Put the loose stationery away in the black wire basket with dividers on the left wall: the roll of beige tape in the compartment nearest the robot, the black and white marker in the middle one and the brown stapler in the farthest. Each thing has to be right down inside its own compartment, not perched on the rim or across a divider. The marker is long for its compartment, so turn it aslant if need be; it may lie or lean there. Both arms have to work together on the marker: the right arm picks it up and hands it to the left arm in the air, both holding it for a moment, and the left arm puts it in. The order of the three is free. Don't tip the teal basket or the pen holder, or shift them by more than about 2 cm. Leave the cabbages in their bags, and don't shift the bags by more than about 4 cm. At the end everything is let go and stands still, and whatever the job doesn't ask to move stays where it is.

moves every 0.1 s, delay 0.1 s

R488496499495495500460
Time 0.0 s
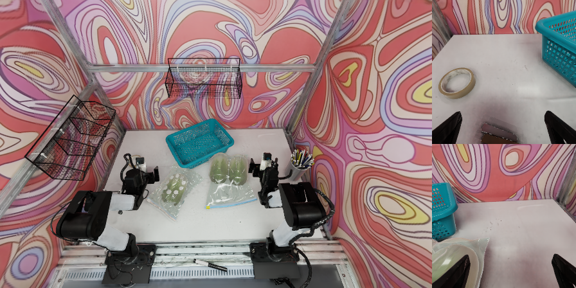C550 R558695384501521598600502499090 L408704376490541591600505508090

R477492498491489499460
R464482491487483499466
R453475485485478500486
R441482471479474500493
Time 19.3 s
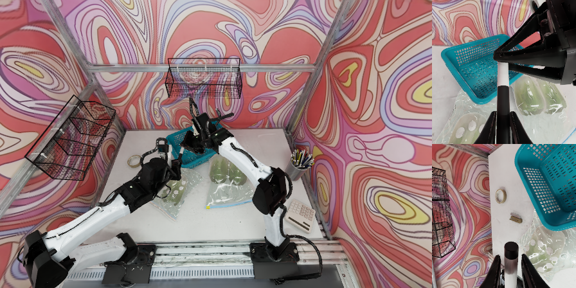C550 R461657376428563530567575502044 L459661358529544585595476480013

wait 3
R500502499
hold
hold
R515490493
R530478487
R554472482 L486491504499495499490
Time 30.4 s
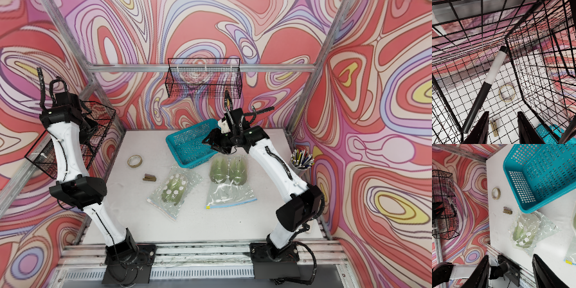C550 R489646368429563531566575501045 L359645380464585538538476589029

L505495502501501502500
L511488503502503504500
L519477502504505508500
L526467501506506511500
L537452497509509515500
L544439491512510519500
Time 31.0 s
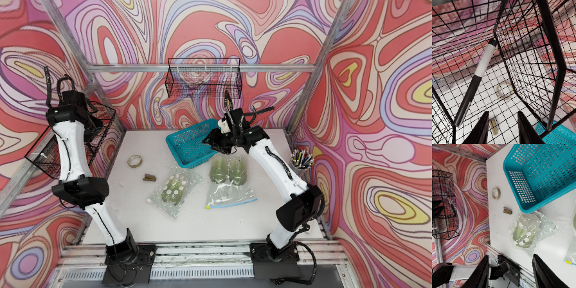C550 R489646368429563531566575501045 L366643382463583541544477587029

L551458496509510519500
L554485502504510519500
L544525510497507515500
L532550519494503512500
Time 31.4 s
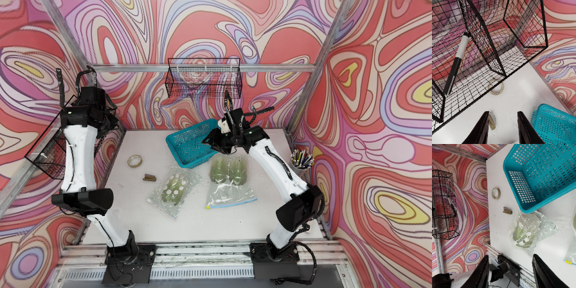C550 R489646368429563531566575501045 L388637382458575551562483577029

L519560522495501510507
L514557522498502509507
L509555523501504508500
L505553524503506507500
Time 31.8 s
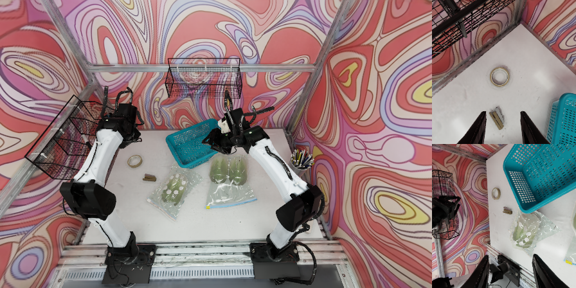C550 R489646368429563531566575501045 L395664386455579541566499575035

L500554525504508506500
L497556526504509505500
L493560526504509504500
L491565526503509502500
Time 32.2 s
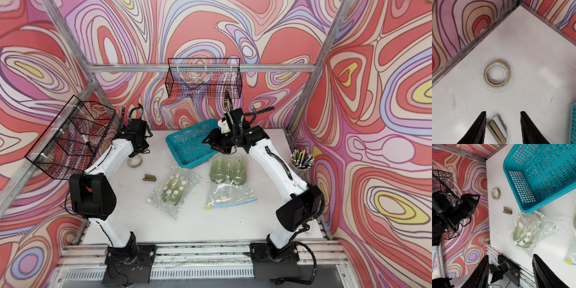C550 R489646368429563531566575501045 L395685390455578543571503570035

L488568524502507500500
L487567522503507500500
L492541518504505500500
L498517515505504500500
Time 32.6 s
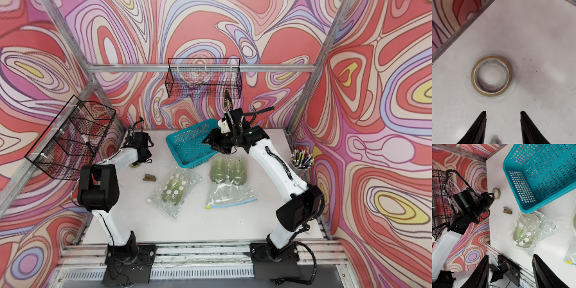C550 R489646368429563531566575501045 L390709392457580541574505567035

L501497514506503500500
L501494510505503500500
L501496506503502501500
L501497503
